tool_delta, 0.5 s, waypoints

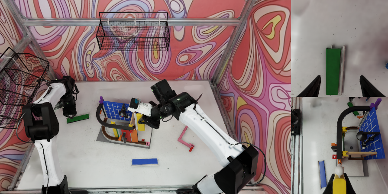R -21 617 375, -65 75 11, 16 0 99, 10. L -443 808 549, -20 98 -2, -33 -5 94, 63. Camera 872, 0 77 64, 100 0 0

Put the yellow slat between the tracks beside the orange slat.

R501500499500501499490 L508495507505507501501
